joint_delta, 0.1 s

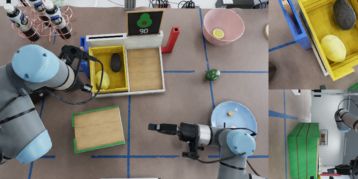R joints 17 -78 97 -155 267 99, 312 -94 89, 15 99 0, 0 0 100, 29. L joints -35 -121 -111 -86 -105 -47, 455 179 160, 18 -4 -98, -34 -94 -3, 0. Camera 229 -12 786, 33 -2 -95, -1 -100 2

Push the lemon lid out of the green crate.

R500500500500500500501 L568609389514487831499
